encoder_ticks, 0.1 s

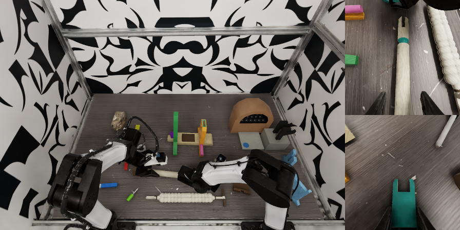R joints 60 109 56 -45 41 104, 230 -124 14, 52 -43 -74, -65 -76 -2, 31. L joints -14 90 46 -34 41 77, 233 128 60, -5 -67 -74, -100 9 -1, 47. Camera -126 59 882, 63 0 -78, 0 -100 0
2732,3289,2680,1535,2520,3236,31,1892,3076,2570,1658,2512,2925,47

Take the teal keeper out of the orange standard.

2735,3287,2671,1526,2547,3244,18,1892,3076,2570,1658,2512,2925,48
